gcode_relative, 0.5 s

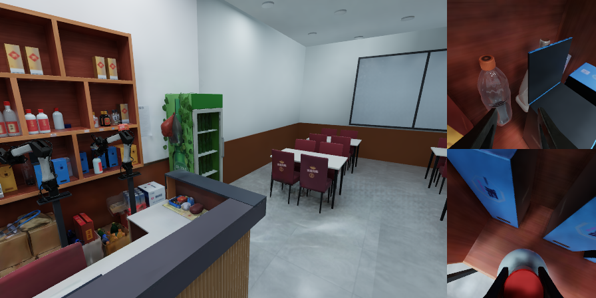R 365 -151 186, 66 28 -70, 39 -92 0, 33. L 382 397 278, 75 -62 -23, -63 -78 5, 46. Camera -2008 660 786, 61 -76 -24, -78 -62 0

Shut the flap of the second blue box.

T1 G91 G1 X0.0 Y0.0 Z0.0 A0.0 B0.0 C0.0 S0.0
T2 G91 G1 X-0.3 Y-0.4 Z0.0 A0.1 B-0.1 C-0.1 S45.7
